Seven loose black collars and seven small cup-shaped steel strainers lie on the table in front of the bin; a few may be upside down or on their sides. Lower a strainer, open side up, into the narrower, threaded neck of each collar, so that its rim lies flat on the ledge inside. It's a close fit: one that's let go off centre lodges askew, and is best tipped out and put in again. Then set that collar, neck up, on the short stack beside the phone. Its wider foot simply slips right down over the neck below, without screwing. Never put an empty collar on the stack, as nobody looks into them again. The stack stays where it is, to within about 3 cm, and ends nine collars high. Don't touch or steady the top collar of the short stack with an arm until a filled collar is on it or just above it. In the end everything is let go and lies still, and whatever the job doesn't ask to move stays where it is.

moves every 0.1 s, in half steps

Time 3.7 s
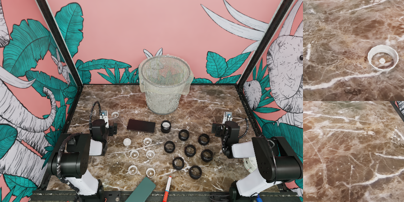C550 R604708379528546584596485476091 L435709383489547588599514505091

L509500492492504497469
L519500484485506497469
L543496465463514493484
L566486452448522489500
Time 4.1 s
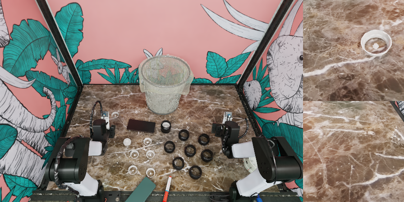C550 R604708379528546584596485476091 L438710379493557582599513500060

L586486434431528489500
L594506413416530490500
L596530387400528498500
L593536370393526503500
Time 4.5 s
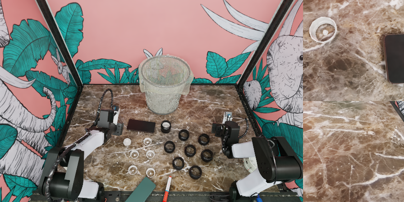C550 R604708379528546584596485476091 L452705375506576564598507482060

L577534373400522511500
L561534376407518515500
L531540401432508514500
L511538428454502511500
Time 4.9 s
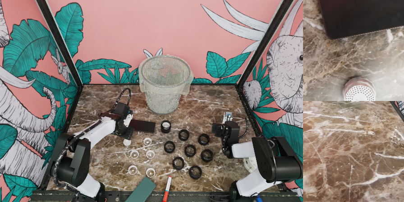C550 R604708379528546584596485476091 L466709360509596525594500466060

L494526454472498507500
L495512474484496505500
L496504482489498504500
L498500486493498502500
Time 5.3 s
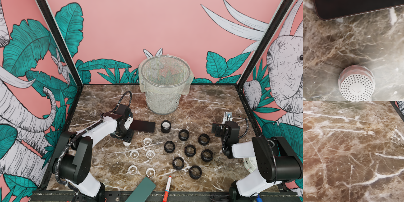C550 R604708379528546584596485476091 L465711357507598519594500467060

L498500489493498502500
L498500489493498502500
L500498490493498502500
L499498494
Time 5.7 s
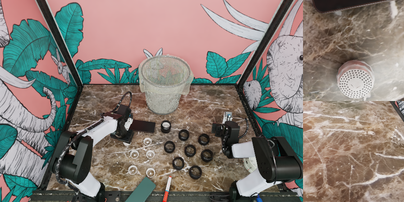C550 R604708379528546584596485476091 L465712356506599516595500468060

hold
hold
hold
hold
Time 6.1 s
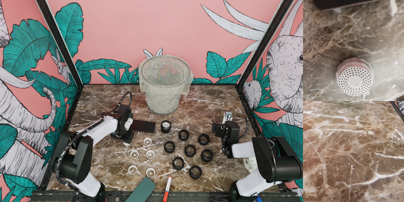C550 R604708379528546584596485476091 L465711355506599515595499468060

hold
R486492495505496506476 L501508506
R473486490509492512476 L501516506
R435464477520482530487 L503524510
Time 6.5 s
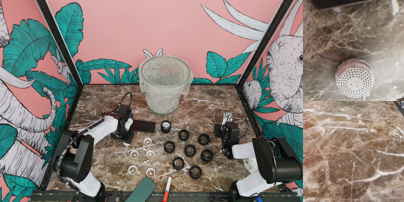C550 R602708377526546585597488477067 L465713356505599514595499468060

R401438469530474547500 L503530512
R371418462534464565500 L503534512
R359414458533460577500 L504538508
R354422452521456585500 L502538504
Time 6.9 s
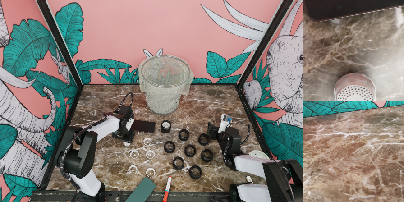C550 R583695371497532595598519497067 L466717358506599515595499468060

R352434445509450589500 L502538501
R353434443497446592500 L500528500
R352436441488442593500 L498518499
R352436438477438592500 L498512496
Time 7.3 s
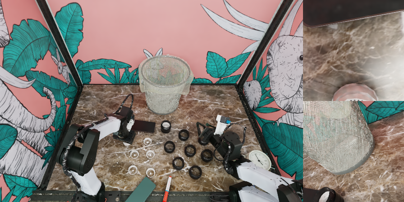C550 R561684363460520589578558522067 L466719359506599515595499468060

R350432437469436592500 L498512493
R351418439463432590500 L498512493
R348398443461430590500 L496512492
R350388444453428587500 L498508493500502500460
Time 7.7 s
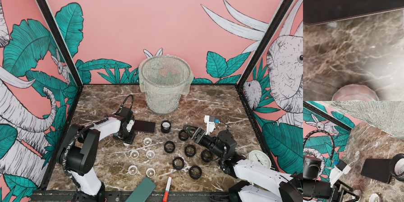C550 R538677354426513566538589525067 L466720358506599515595499468051

R351384439448426584500 L500504497502502501460
R366388443449430572500 L500500500502502501460
R380394446452436562500 L500500500502500501468
R413416466468456543500 L500480500501500498467
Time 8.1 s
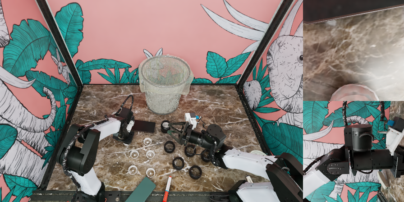C550 R517666347407500536502600504067 L466721358505599515595500468034

R437434481483472530500 L500462500500500500468
R467452491496486519500 L508418496511508496490
R482462497502494514500 L517374497523516492490
R491466498504496511500 L540358497548534478490
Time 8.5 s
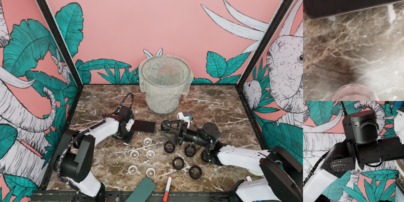C550 R512663345404496529494600496067 L467711357508597522593500464034

R493468500506498509500 L555364493563550469490
R493472500507498508500 L565388483567560460490
R493472500508498506500 L572402483568566456490
R493476500508498506500 L583396492569570447490
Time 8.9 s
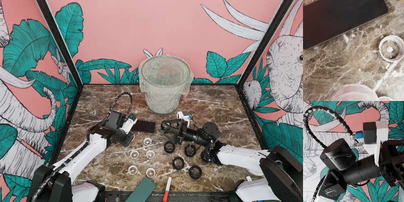C550 R511660345404493529492600497067 L474696352533583544581499442034

R496486499505500504500 L588382498571572438490
R498494499 L591370498569572429490
L592362493569574424490
L592356483566576417490
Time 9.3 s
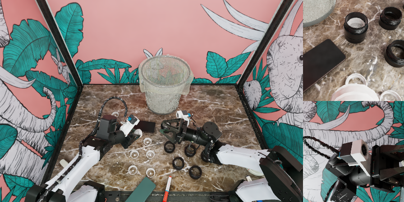C550 R511659345404491528491600499067 L485685351569554548560494420034

L589350477564576413490
L581348471557572413490
L571352468550568415490
L551368468543556432490
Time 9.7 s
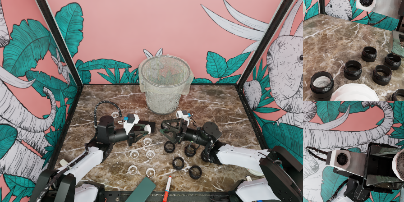C550 R511659345404491528491600499067 L496673350594515532534489406034

L537380467539546444490
L521404468533532462490
L510424470529522477490
L503442475525514486490
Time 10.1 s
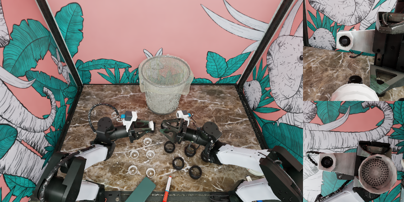C550 R511659345405491529491600499067 L499664348598495520520493402034

L503460482518510493490
L501472488514506495490
L502480491510506497490
L500482493510504497490
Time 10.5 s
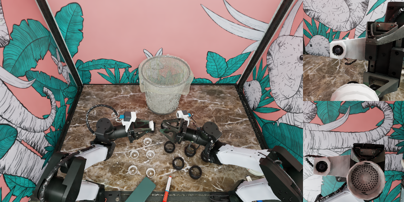C550 R511659345405491529491600499067 L500661347598492517516497401034

L501486496506502499490
L500490500
L500494503
L500494503
L500494503
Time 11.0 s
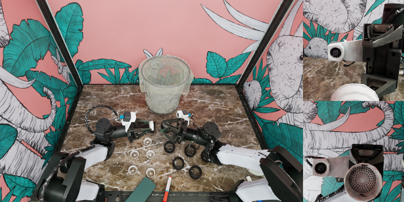C550 R511659345405491529490600499067 L500660346598492516516499401034

L500496503
hold
hold
hold
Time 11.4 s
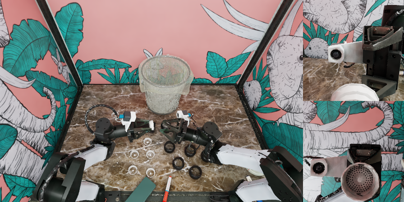C550 R511659345405491529491600499067 L500660346598492516516499401034

hold
hold
hold
hold
R489506502
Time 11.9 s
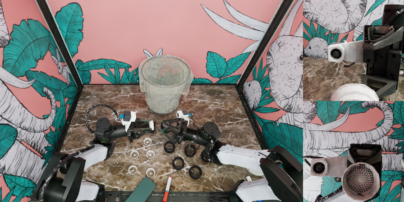C550 R511659345405491529491600499067 L500660346598492516516499401034

R478510503
R466508509
R460504517
R458492524
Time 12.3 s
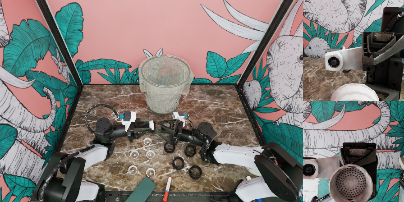C550 R506661345404493527492600497067 L500660346598492516516499401034

R458486524505502504500
R462488521504502505500
R465492521
R477496515
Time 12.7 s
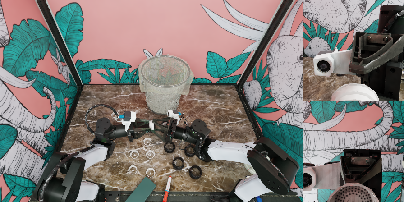C550 R500660347404493527492600497067 L500660346598492516516499401034

R486494512
R494492511
R496490509
R494490508
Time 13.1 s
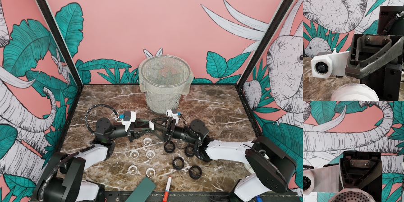C550 R499660348404492528491600498067 L500660346598492516516499401034

R495492506
R498496503502502501460
R499498502500500500460
R500500500500500500460
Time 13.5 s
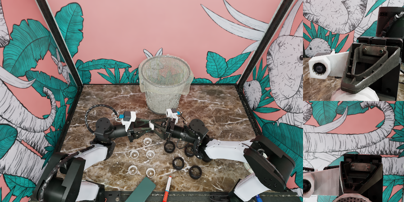C550 R499660348404492528491600498043 L500660346598492516516500401034

R500496500502500501460
R500496500502500501460
R500496500502500501460
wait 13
L500502500498500499528
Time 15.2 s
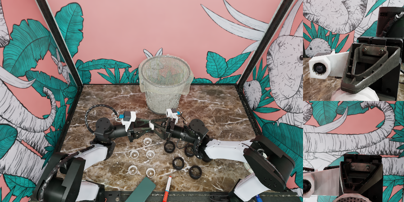C550 R499660348404491528491600499043 L500660346598492516516500401034

L500502500498500499527
L500502500500500500524
R501512498
R501520498494500495490
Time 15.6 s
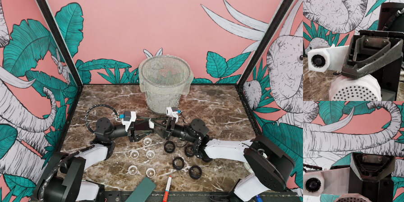C550 R499657348405488528488599502043 L500660347598492516516499401060

R501520498493500492490
R519522501493500492490 L482500494
R536524505495500494490 L466502492
R579536501505504479490 L437510484500500503500
R614546497519510464490 L417510474501498506500
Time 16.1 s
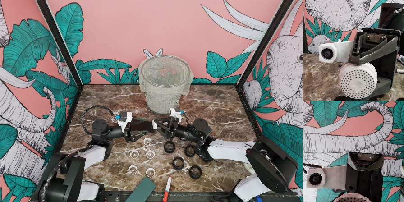C550 R505661350405493531494600502043 L493662347598493519519497402060

R639562481542512434490 L448534452497480528500
R644586467557510406490 L491558431490464547500
R645624458558502381490 L518592421476448562500
R649662453550496365490 L522646434455428574500
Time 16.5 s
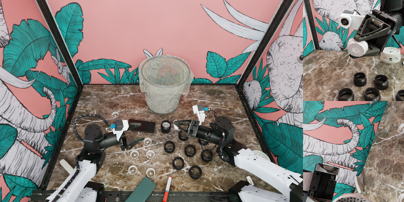C550 R528662348411515544532588534043 L493659336596501529529505405060

R656688451537484356490 L513688442434412586500
R665680445529472353490 L496702445428402594500
R670658439523456358490 L475700459426392597500
R669646429513444361490 L466682462428386594500
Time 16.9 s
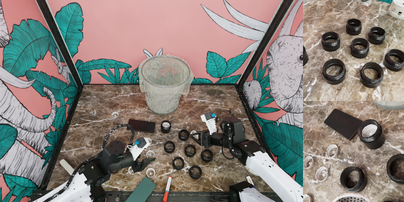C550 R553683346436560548576540551043 L501684322578546541550492414060

R659634423500436376490 L463646460434382586500
R647622422488434389490 L462620464443380574500
R599598436484446424490 L458596479453386557500
R554576453486460452490 L458574486460396537500
